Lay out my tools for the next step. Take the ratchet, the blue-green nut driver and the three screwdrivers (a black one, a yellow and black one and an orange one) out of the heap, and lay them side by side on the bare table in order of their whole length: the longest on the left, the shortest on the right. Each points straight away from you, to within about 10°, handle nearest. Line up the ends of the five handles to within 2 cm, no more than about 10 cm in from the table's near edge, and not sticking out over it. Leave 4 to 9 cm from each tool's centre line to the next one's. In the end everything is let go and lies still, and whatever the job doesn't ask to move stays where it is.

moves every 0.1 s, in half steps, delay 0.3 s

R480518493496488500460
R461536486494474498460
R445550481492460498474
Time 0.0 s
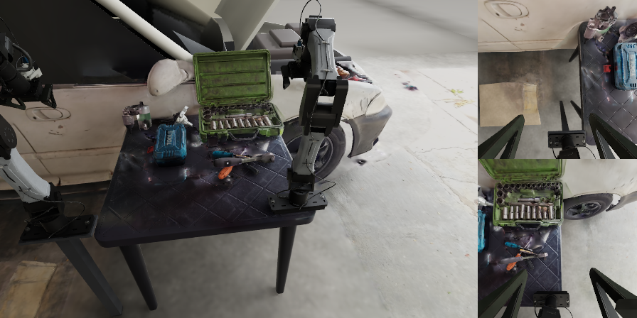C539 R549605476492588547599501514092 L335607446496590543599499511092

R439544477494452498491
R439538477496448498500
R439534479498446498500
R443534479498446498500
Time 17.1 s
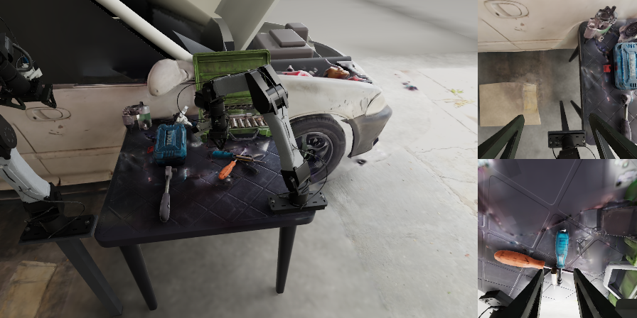C539 R480668472507600497511502599045 L335607446496590543599499511092

R510508506502508498500
R510504506500508498500
R508502506502508500500
R508502506502508500500
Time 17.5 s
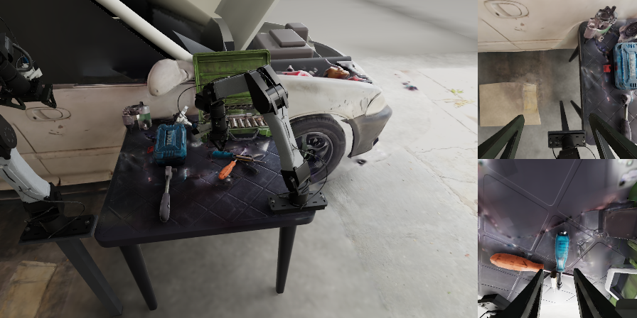C539 R480670472506600497511502599045 L335607446496590543599499511092

R508502506500508500500
R508498506500508500500
R506498506
R504498504
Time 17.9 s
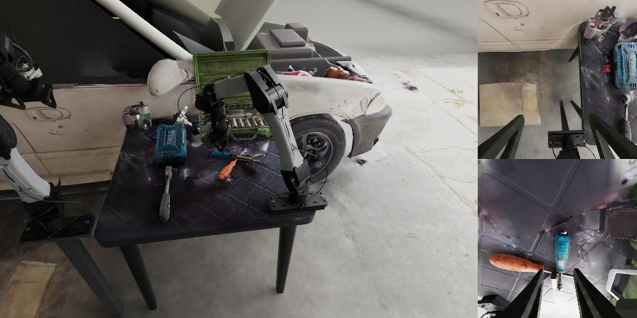C539 R480671472506600497511502599045 L335607446496590543599499511092

hold
hold
hold
R502516502
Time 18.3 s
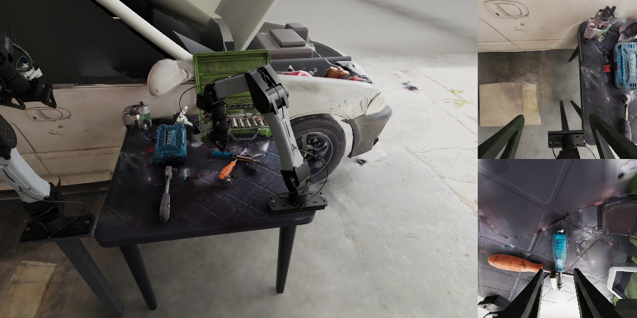C539 R481671472506600497514502599045 L335607446496590543599499511092

R502530502500502498500
R504532500
R504536498
R504540498
R506544496
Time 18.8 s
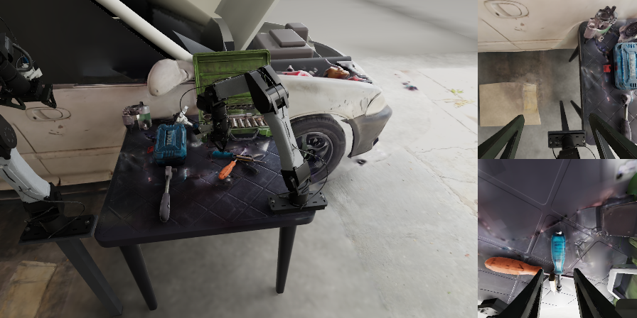C539 R481672473505600498515501599045 L335607446496590543599499511092

R508540496496500494500
R508538494496500494500
R506536496496500496500
R506538496496500496500
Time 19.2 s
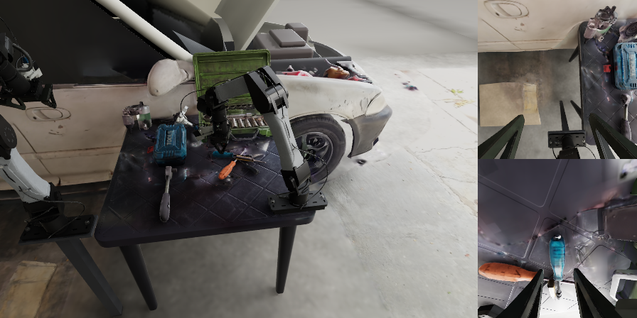C539 R481675473505600499516500599045 L335607446496590543599499511092

R506540496496500494500
R506536494496498494500
R506528494496498494500
R506524494496498494500
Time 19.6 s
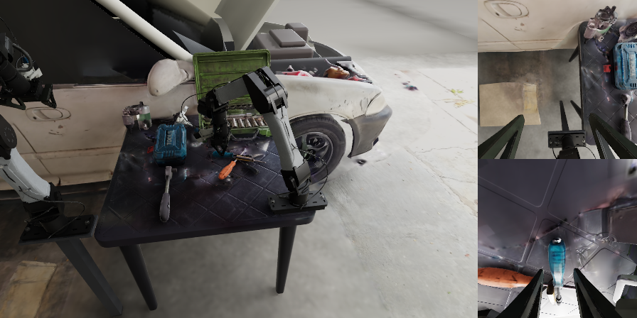C539 R481678473504600499516500599045 L335607446496590543599499511092

R504522496496498496500
R504522496496498496500
R504522494496498496500
R504518494
R502510496
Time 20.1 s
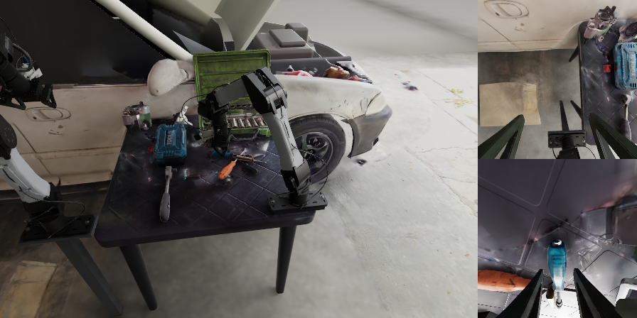C539 R481679473505600499516500599045 L335607446496590543599499511092

hold
hold
hold
R500500500500500500460
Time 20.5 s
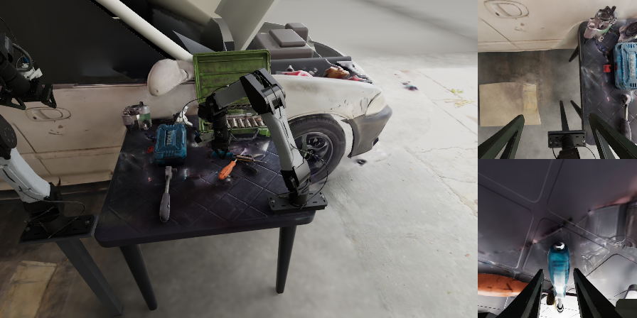C539 R482682473507600497516502599045 L335607446496590543599499511092

R500500500500500500460
R500500500500500500477
R500500500500500500478
R500500500500500500478
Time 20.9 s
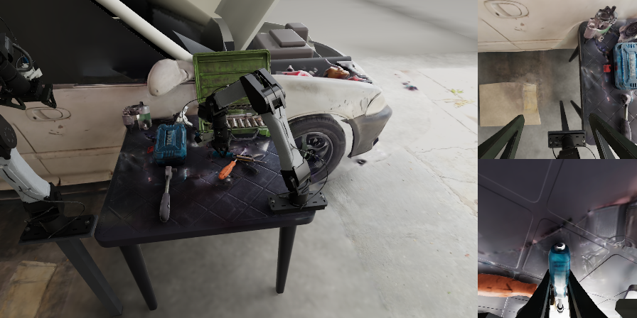C539 R482682473507600497516502599022 L335607446496590543599499511092

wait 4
R496488504
R492478508
R488456507
R484438509502496502490
R475434485506482506490
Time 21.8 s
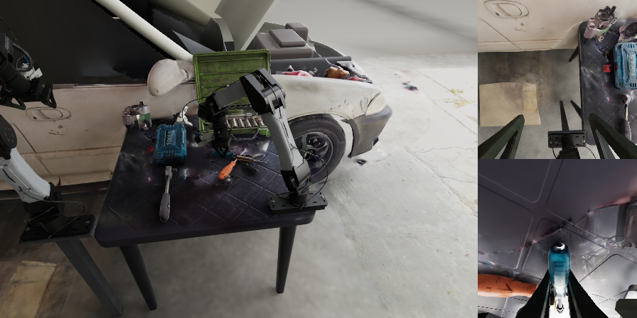C539 R482682472508600496516502599023 L335607446496590543599499511092

R470438461508468510490
R469444438508454510490
R471444431506448510490
R477452435506448510490
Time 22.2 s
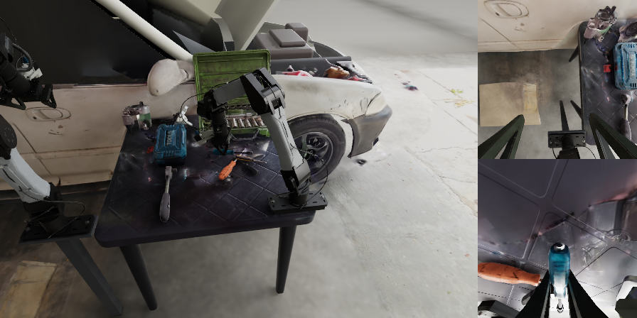C539 R481678470510599495511504599023 L335607446496590543599499511092

R481460439504448510490
R481464441504448510490
R479466443504446510490
R479466445504446510490
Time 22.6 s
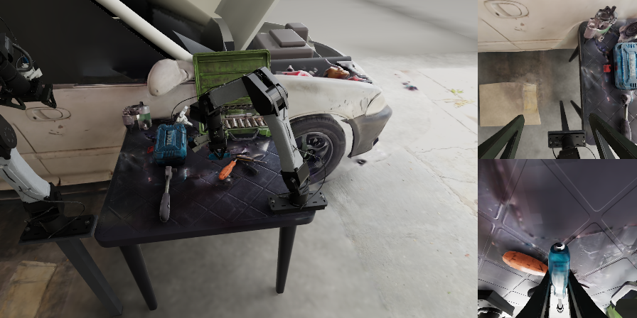C539 R479674459510599497488504599023 L335607446496590543599499511092

R481468445503446512490
R480468447503446512490
R482468447502446510490
R480470447502446510490
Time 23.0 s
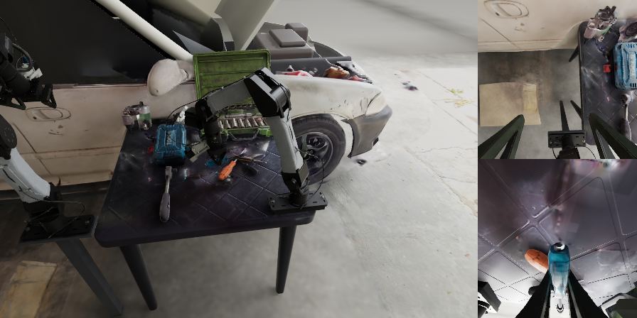C539 R477674450509600498463505593023 L335607446496590543599499511092

R481472445502446510490
R483472445501446512490
R483472445501446512490
R483472445499446512490
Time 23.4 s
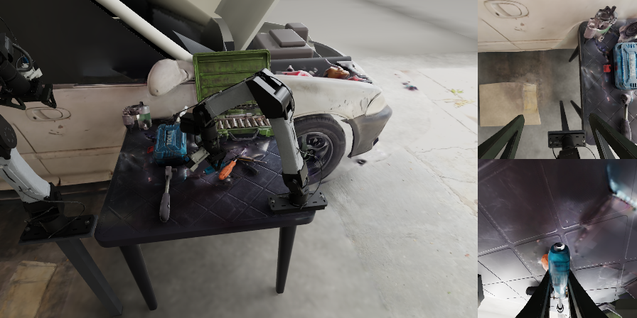C539 R475673441508600500439505579023 L335607446496590543599499511092

R481474445500446510490
R481474443500446510490
R481476441498446510490
R481476439497446512490
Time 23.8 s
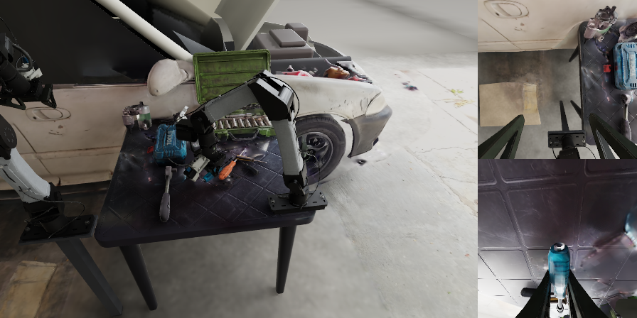C539 R473673432507600501420505560023 L335607446496590543599499511092

R481476437497446512490
R481478431496446510490
R481480429496446510490
R481484425494446510490
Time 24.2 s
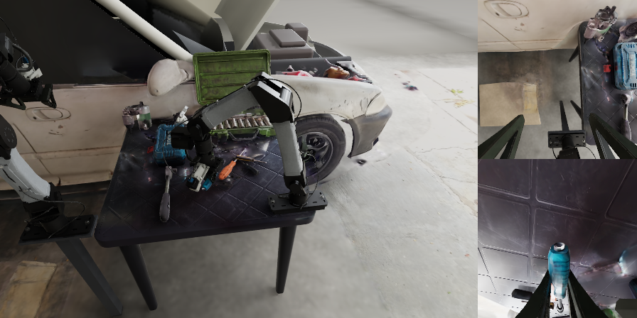C539 R471673423506600502407505537023 L335607446496590543599499511092

R482488423494448508490
R487488443494464508490
R488500453494468506490
R490510461494472506490
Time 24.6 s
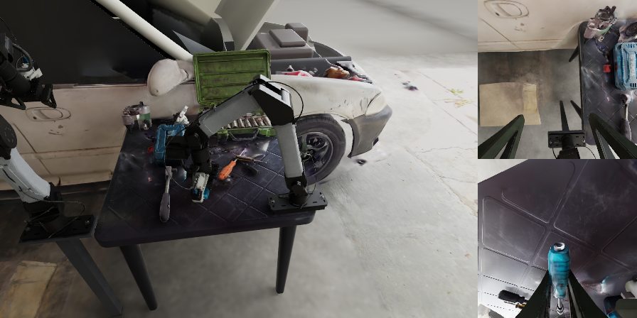C539 R469673412504600503400504507023 L335607446496590543599499511092

R494518458494472502490
R500514466494478500490
R501516476494486500490
R501514484494492500490
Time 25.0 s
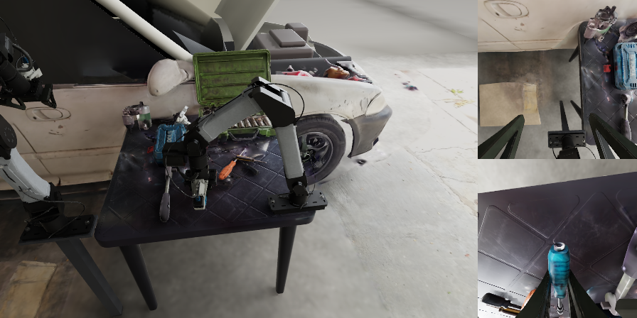C539 R467675407501600503400501494023 L335607446496590543599499511092

R503516486494494500490
R503516486494496500490
R503514486494496500490
R501514486494496500490
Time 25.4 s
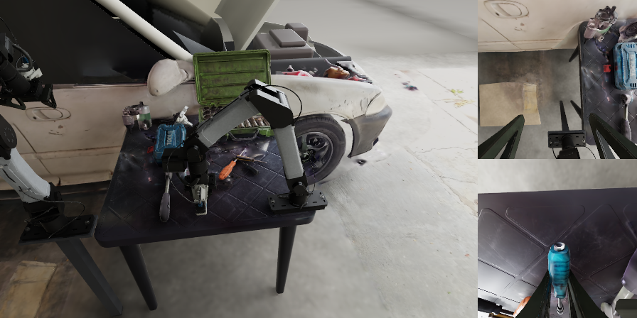C539 R466678405501600502401502488023 L335607446496590543599499511092

R501514486494496500490
R501508486494496500490
R503502486494496500490
R501498486494498502490
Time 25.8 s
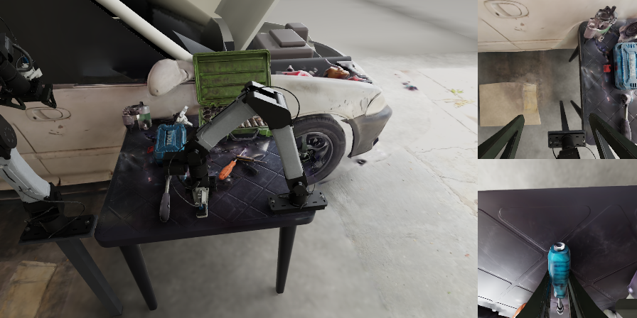C539 R467681405501600502401502487023 L335607446496590543599499511092

R499496486494498502490
R501496486494498502490
R499496486494498502490
R501496486494498502490
R501496486
R500496490
R500496492
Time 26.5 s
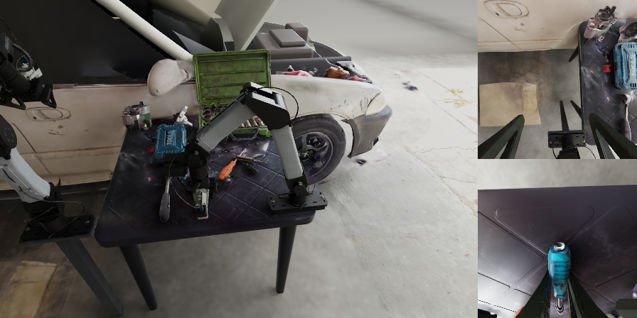C539 R467682405502600502401502487023 L335607446496590543599499511092

R500496498
R500496498
R500496498
R500496498
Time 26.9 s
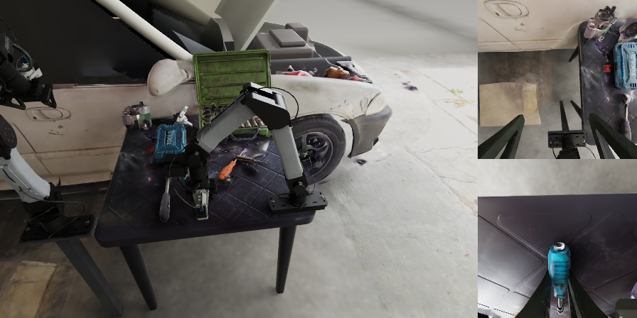C539 R467682403501600500401501486023 L335607446496590543599499511092

hold
hold
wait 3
R498498504
R498498504
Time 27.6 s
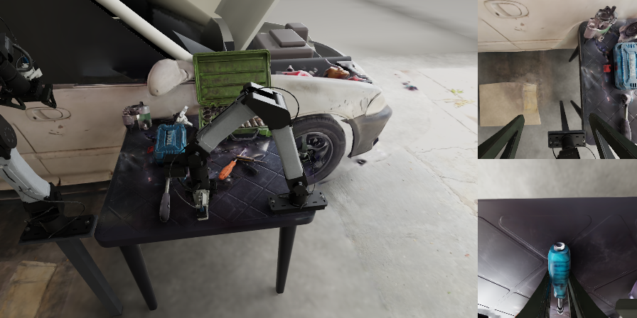C539 R467682403501600499401501486023 L335607446496590543599499511092

R498498504502500500519
R498498504502500500519
R498498504502500500515
R496498504
R496498504
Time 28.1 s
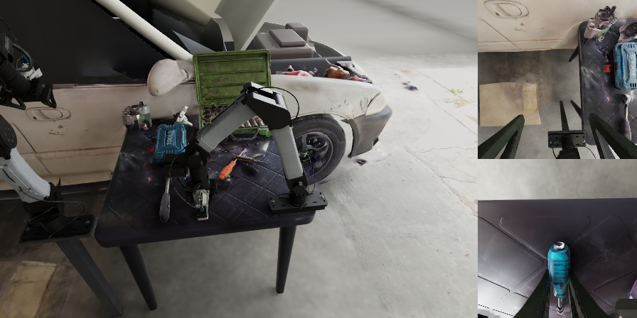C539 R467682403501600499401501486032 L335607446496590543599499511092

R496498504
R492488504
R486476503
R480456503
R480440503
R487424511500518506500
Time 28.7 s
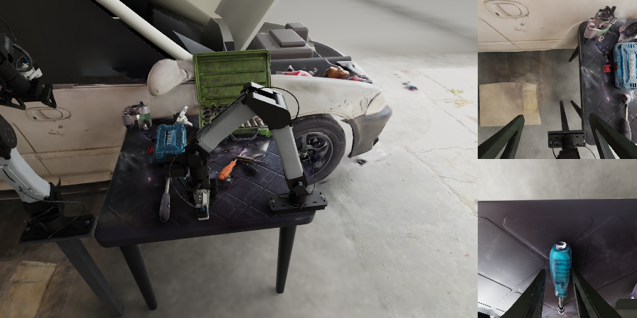C539 R468681403503600499401503486040 L335607446496590543599499511092

R491414520500532508500
R502430536500546508500
R513450555498554508500
R527472563496558504500
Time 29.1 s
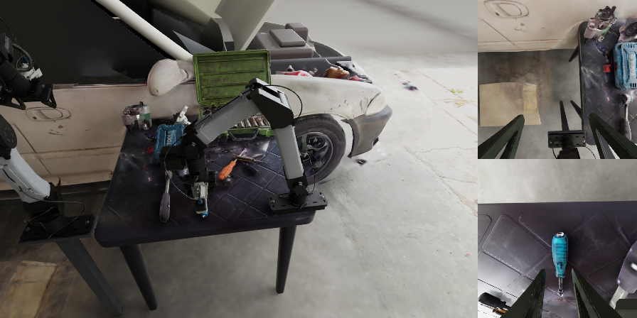C539 R468672403504600499401504488040 L335607446496590543599499511092

R535486562494558502500
R545498556494558498500
R548504552494556496500
R546504550492556496500
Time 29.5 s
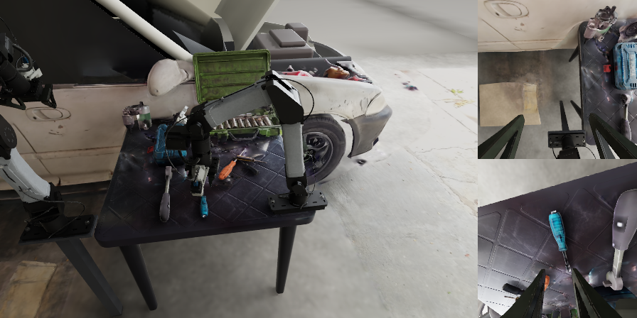C539 R469663411498600498401499511040 L335607446496590543599499511092

R544504548492556498500
R544504548492556498500
R542506546492556500500
R540506546494558500500
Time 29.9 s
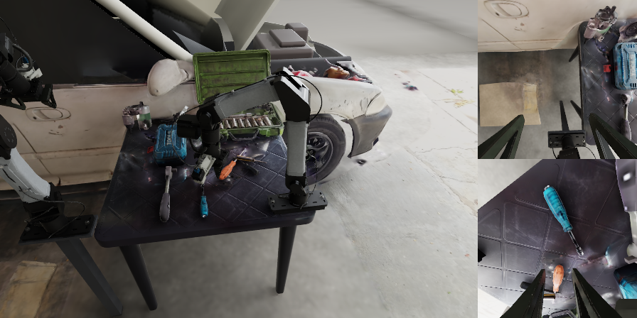C539 R475661421498600497407499538040 L335607446496590543599499511092

R542508544492558500500
R540508544494556500500
R538510544494556502500
R536510546494556502500
